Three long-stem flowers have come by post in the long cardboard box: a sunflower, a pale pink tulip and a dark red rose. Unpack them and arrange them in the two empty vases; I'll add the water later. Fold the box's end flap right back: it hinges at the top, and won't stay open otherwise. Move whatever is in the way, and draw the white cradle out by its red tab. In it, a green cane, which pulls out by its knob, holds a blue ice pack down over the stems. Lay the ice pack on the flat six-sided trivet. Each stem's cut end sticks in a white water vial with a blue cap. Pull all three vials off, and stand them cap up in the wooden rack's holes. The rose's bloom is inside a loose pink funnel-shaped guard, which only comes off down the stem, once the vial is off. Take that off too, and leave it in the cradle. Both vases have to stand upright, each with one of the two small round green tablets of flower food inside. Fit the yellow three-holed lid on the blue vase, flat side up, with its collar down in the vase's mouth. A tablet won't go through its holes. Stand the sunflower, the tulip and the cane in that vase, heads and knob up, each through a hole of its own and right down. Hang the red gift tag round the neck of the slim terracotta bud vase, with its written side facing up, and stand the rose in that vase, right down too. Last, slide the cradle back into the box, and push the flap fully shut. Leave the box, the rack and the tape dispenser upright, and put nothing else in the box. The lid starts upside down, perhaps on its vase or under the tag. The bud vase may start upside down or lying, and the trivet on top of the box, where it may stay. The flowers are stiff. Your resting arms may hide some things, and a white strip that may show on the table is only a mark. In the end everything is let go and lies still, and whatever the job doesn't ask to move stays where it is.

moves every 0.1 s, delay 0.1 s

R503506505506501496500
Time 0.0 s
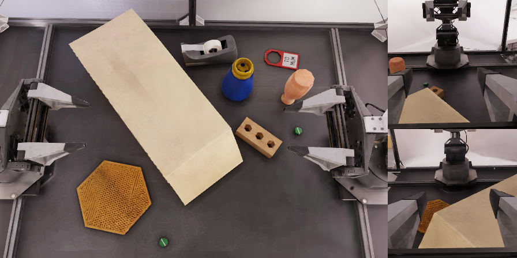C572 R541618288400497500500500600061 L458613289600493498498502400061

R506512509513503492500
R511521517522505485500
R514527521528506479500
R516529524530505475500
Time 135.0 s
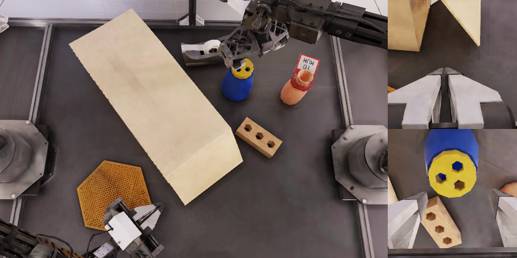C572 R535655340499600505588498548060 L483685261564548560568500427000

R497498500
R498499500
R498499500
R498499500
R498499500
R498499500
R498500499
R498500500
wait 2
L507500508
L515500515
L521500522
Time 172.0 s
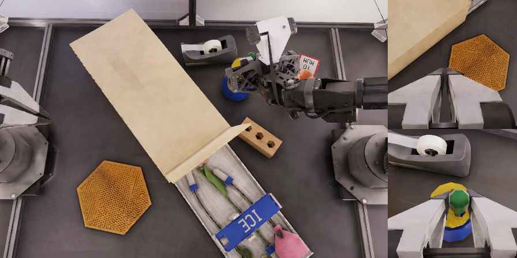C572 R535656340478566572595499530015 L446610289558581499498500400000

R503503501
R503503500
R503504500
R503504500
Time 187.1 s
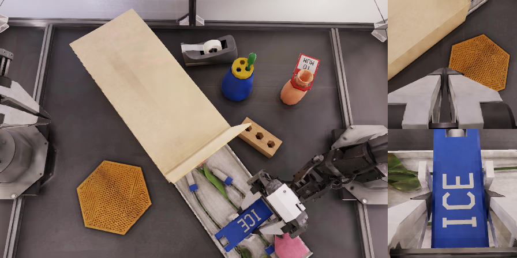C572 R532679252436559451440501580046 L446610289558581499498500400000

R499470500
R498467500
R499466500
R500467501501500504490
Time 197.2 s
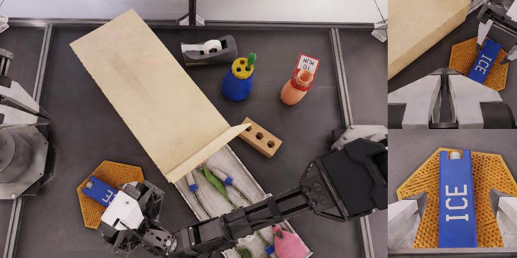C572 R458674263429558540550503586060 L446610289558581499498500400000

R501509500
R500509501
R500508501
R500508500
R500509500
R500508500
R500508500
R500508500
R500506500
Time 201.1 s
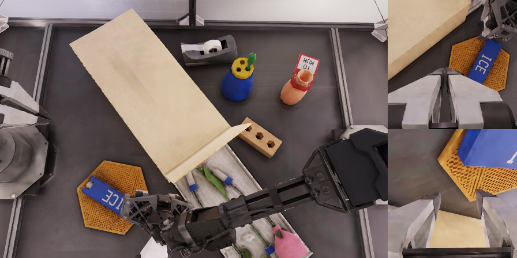C572 R476681267469588537406465503034 L446610289558581499498500400000

R556492513503477477500
R555495511502478478500
R543496509501484484500
R533497506500489488500
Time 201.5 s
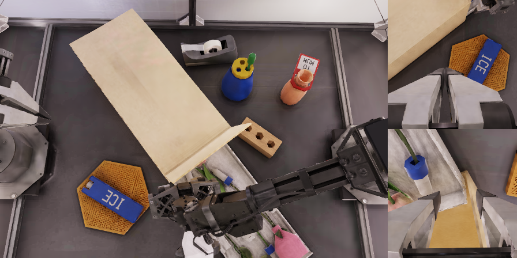C572 R494679271484593534405494470034 L446610289558581499498500400000

R520498503499495493500
R511499501499499497500
R507500501
R506500500
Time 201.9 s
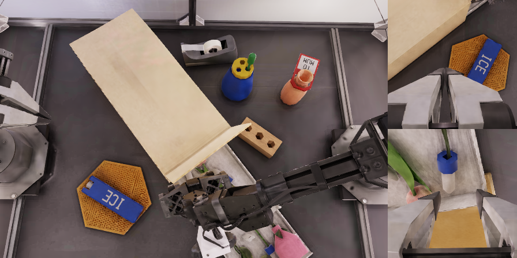C572 R498679272487593533406499465034 L446610289558581499498500400000

R505500500
R505500499
R505500499
R505500500
R505500499
R505500499
R505500500
R505500499
R505500499
R505500499
R505499499
R505500500
R504500499
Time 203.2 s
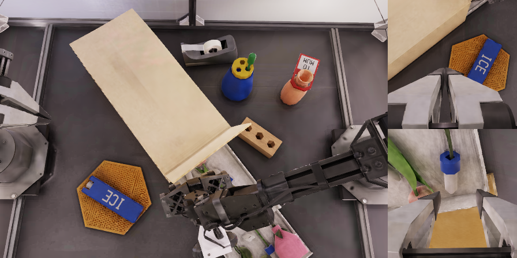C572 R499679272487594533406499466034 L446610289558581499498500400000

R503500499
R502500499
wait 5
R502512501
R502523503500498500500
R502529504
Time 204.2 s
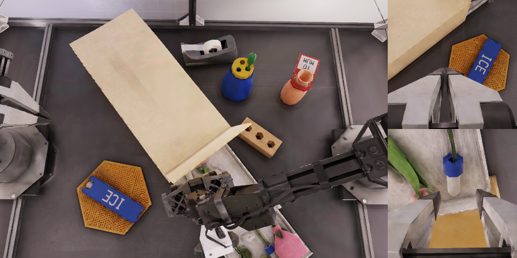C572 R499680272486594532406498465034 L446610289558581499498500400000

R502533506
R503531505
R503528504501500497500
R503523503501500497500
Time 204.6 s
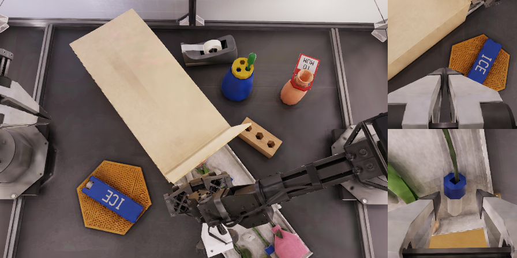C572 R499688272486594532407498464034 L446610289558581499498500400000

R504521503501501497500
R504517504501501497500
R504515503501501497500
R504512503501501497500
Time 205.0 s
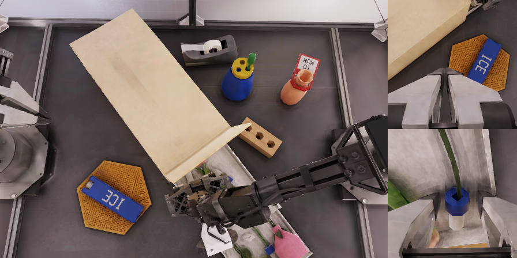C572 R500691272487594532407499464034 L446610289558581499498500400000

R503510503
R501505503501500499500
R499501502500500500500
R500501502
R500502503
R500502503
R501502502
R501502502
R501502502
R500502502
R500502501
R500502502
R500502502
R500502502
R500502502
R500502502
R500502502501501500466
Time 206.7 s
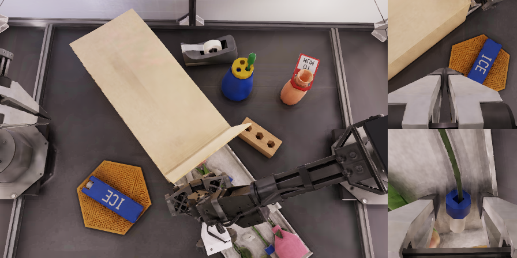C572 R500692273487594532407499464034 L446610289558581499498500400000

R500502502501501500466
R501502501501500500481
R501502500500500499481
R501502500500500499481
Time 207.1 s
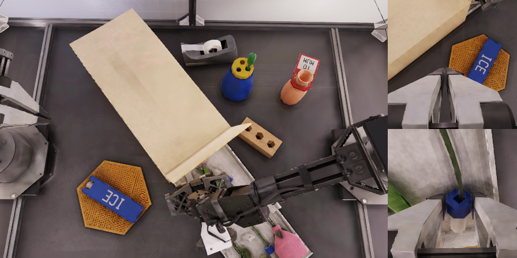C572 R500692273487594532407499464020 L446610289558581499498500400000

R501502500
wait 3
R501502500
hold
R500502500
hold
hold
R496495505 L505493494505505496540
R493488509 L511486490510509493540
R495478507 L519473480517517487529
R498468502 L525463477521521483510
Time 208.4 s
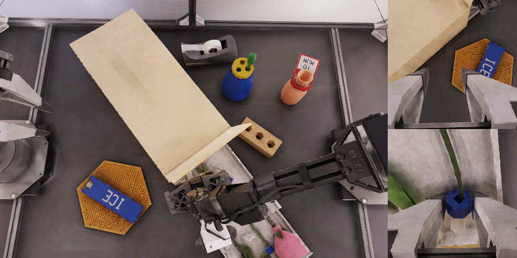C572 R500691275489594533407502464020 L448607287563578501490509401035

R503459494 L529458473524524480500
R506456490500500503490 L531457473526525479500
R512452483500499503490 L531455472526525479500
R517450476499499503490 L531456472526525479500
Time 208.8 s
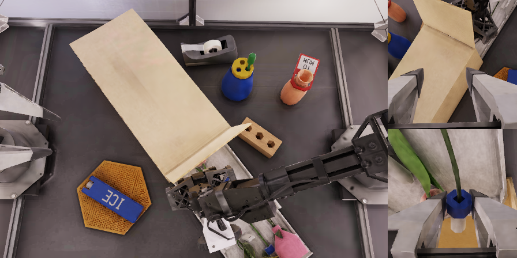C572 R502680275490594533406502466020 L457594277579561499468541415040

R521442480496504508490 L530455472526525479500
R524437486493509513490 L530454472525525479500
R526430494490515519490 L528456473523523480500
R526428498487518523490 L526460474521521481500
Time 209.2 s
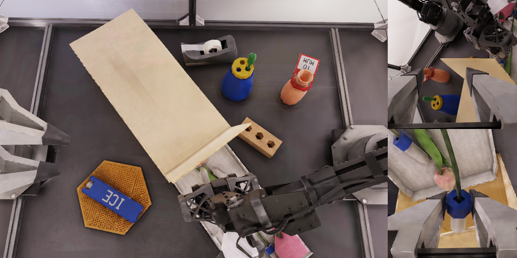C572 R509659269482594529404490472020 L466579266590541489459575448040

R525427501486519525490 L519468482514515486500
R524428501486520525490 L514475488509511490500
R515432509485521526490 L507484494503506494500
R507435517485522528490 L503490498500502497500
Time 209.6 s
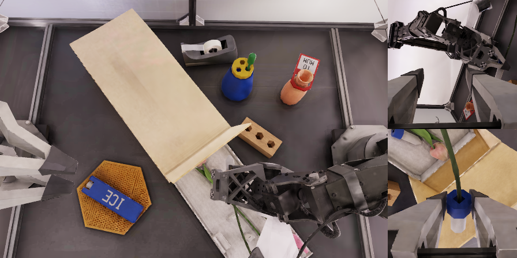C572 R518630270457588520411456505020 L473570259593530477464589472040

R494442531484523529490 L500494500
R485449540484523529490 L500495500
R475456545484524528490 L499495501
R471461542484524528490 L499494500
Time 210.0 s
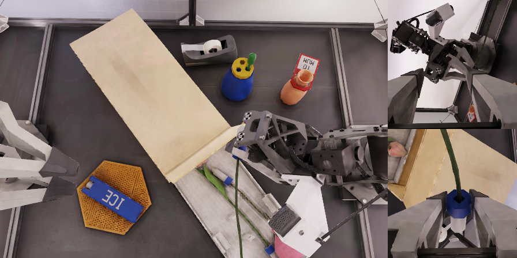C572 R517612281437575520433435535020 L473570259593530477464589472040

R468464530484524529490 L499495500
R467464519484524531490 L499494500
R468470505486521529490 L499496500
R468476496488519527490 L499495500
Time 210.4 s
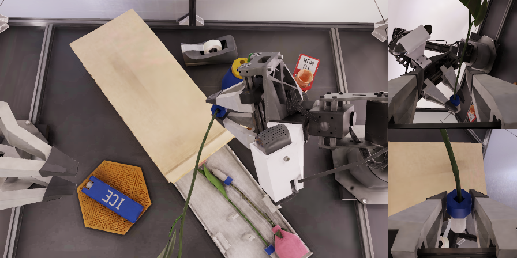C572 R507600293421552532481429568020 L473570259593530477465589472040

R474482490491514521490 L499495500
R480485488495509515490 L499495500
R487491492498504508490 L499495500
R492494495500501504490 L499495500
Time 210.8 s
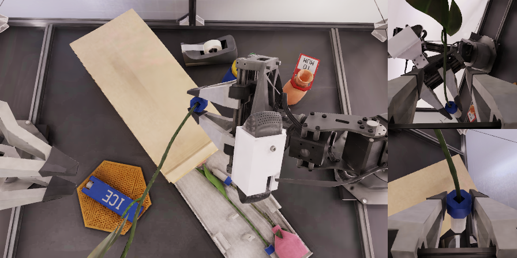C572 R502596292418541540503434575020 L473570259593529477465589472040

R494495496 L500497500
R494496496
R495497497
R495497496
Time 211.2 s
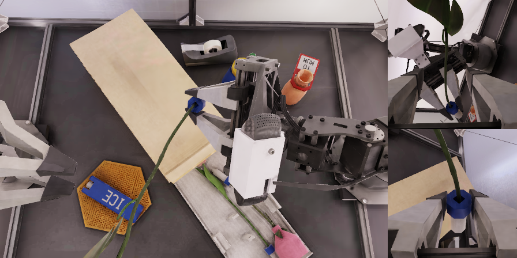C572 R501595291418540540505434575020 L473569259593529477465589472040

R495497496
R495497496
R495497497
R495497496
R496497497
R497498497
R498499498
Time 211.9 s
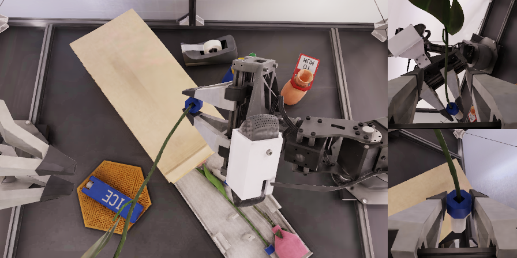C572 R500595291417539540505434575020 L473569259593529477465589471040

hold
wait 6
L508504498501500499500
L517508497502500499500
L521511496503501499500
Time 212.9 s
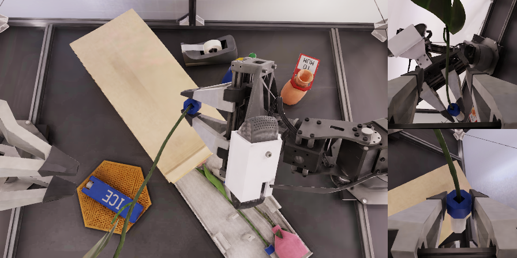C572 R500595290417539540505434575020 L475569258593527477466590471040

L521513497503501500500
L519511497
L517509496
L516507496
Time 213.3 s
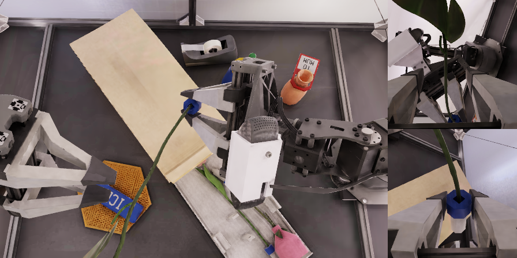C572 R500595290417539540505434575020 L482573257593528477466590473040

L515505496
L515502497
L514501497
L508499499
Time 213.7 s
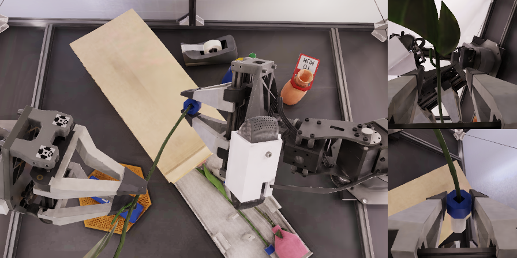C572 R500595290417539540505434575020 L489576255593529477465590474040

L502498499
L499495500
L498496500
L498496500
L498496500
L498497500
L498497500
L498497500
L498497500
L498497500
L498497500
L498497500
L498497500
L498498500
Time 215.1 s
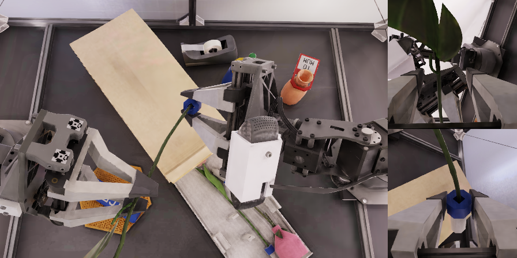C572 R500595290417539540505434575020 L490576255593529477465590474040

L498498499
L498498500
hold
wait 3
L499499499500500499460
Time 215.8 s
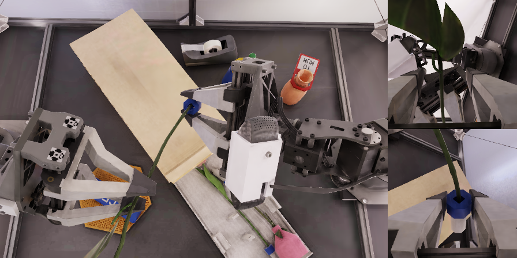C572 R500595290417539540505434575020 L490575255593528477466590474040

L500500499500500500460
L500501499500500500475
L500501499499500500495
L500502499
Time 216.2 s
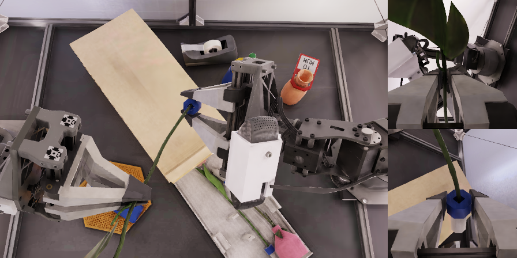C572 R500595290417539540505434575020 L489575256593528477467591474005

hold
L500502498
hold
L500502499
L500502499
L500502499
L500502499
L500502499
L500502499
L500502499
L500502499
L500502499
L500502499
L500502499
L500502499
R504507506 L500502499
R507513513 L500502499
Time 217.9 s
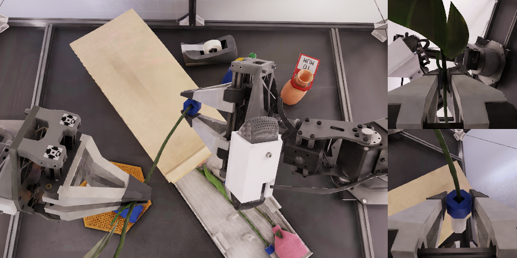C572 R500595290417538539505434575020 L489575256593527477467591474005

R508517516 L500502499
R508517518 L500502499
R508516517 L500502499
R508515517 L500502499
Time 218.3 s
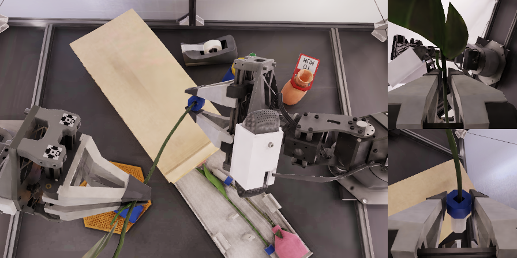C572 R502599294416538539505434575020 L489575256593527477467591474005

R507515515 L500502499
R507515514 L500502499
R503510508 L500502499
R500504503 L500502499
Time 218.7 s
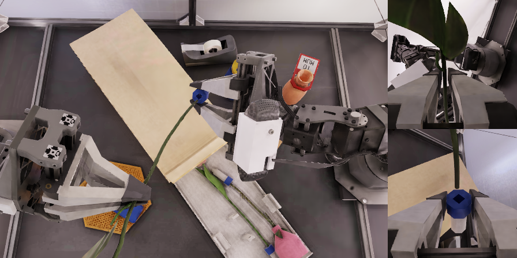C572 R503604298416538539505434575020 L489575256593527477467591474005

L500502499
L500502499
L500502499
L500502499
L500502500
L500502500
L500502500
L500502500
L500502500
L500502500
L500502500
L500502500
L500502500
L500502500
R508504505499504502490 L500502500
R517510511498508504490 L500502500
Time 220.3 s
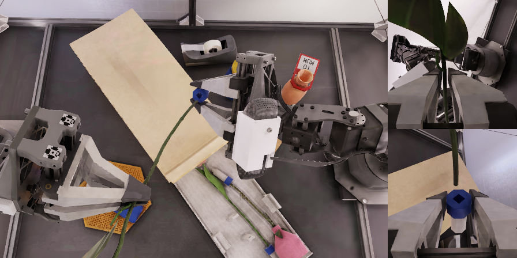C572 R503604299417538540507435575020 L489575255593527477467591474005

R536507508497518508490 L500502500
R551501504496526512490
R560496499496530514490
R563496500496532514490
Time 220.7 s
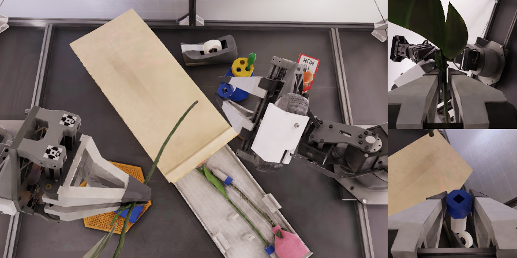C572 R519606301427532561538445574020 L489575255593527477467591474005

R561502503496534514490 L500502500
R558508505495535514490
R549521505496535513490
R542533505496534513490
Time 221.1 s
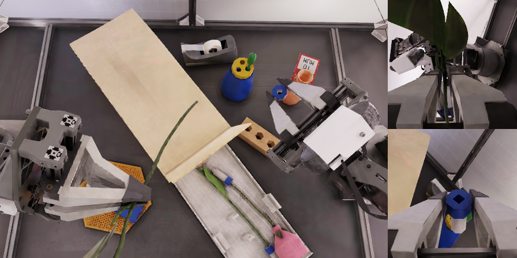C572 R539609301453527584575463554020 L489575255593528477467591474005

R529550506496533511490
R519562507496532510490
R510570509497529509490
R506572511497528508490
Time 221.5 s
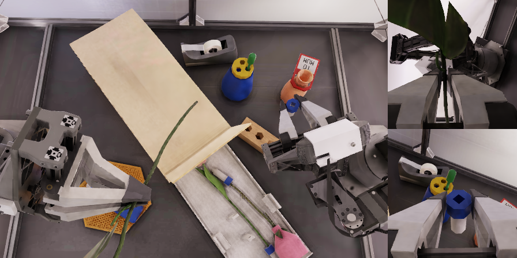C572 R546625301480529594594480526020 L489575255593528477467591474005

R504573511497527507490
R503574510496526507490
R502571509495525508490
R502568508495525509490
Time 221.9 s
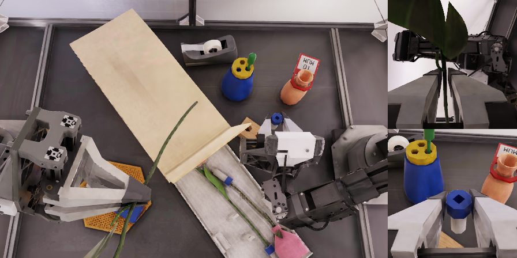C572 R546652303508534594600493494020 L489575255593528477467591474005

R502555507496520506490
R502544506497515504490
R502524503499508502490
R502509502500503500490
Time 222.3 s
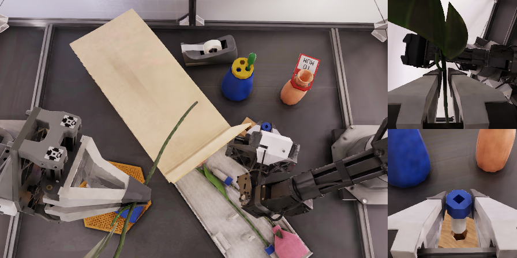C572 R546672305526540588596501471021 L489575255593528477467591474005

R502500502
R503498502
R503498502
R503498502
R503498502
R503498502
R503498502
R502498502
R502499502
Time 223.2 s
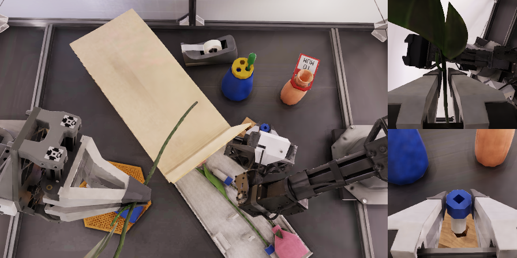C572 R546673305526541588596501471021 L489575255593528477467591474005

R502499501
R502499501
R502499501
R502499501
R502499501
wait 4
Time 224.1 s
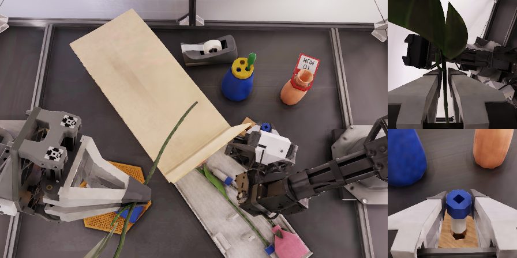C572 R547673305527540588596501471021 L489575255593528477467591474005

hold
R501504502
R502508505
R503511507
R504513507499501499490
R503511504
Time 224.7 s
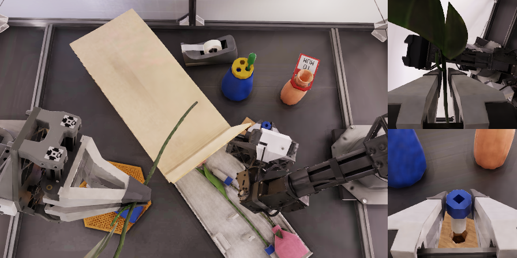C572 R547674307527540588596501470021 L489575255593528477467591474005

R503508502
R502505501
R502505500
R500504500
